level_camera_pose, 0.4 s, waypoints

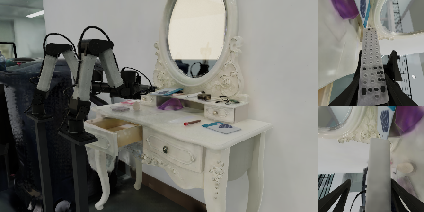R -122 189 1421, 13 2 99, -2 100 -2, 83. L -182 201 1402, 99 5 -13, 5 -100 1, 47. Camera 346, 0 21 98, 100 0 0
R469547605513502599498600498083 L455550601599505487505400501047

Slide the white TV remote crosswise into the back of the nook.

R468547588513507599506599492094 L454549601599503487503400500035
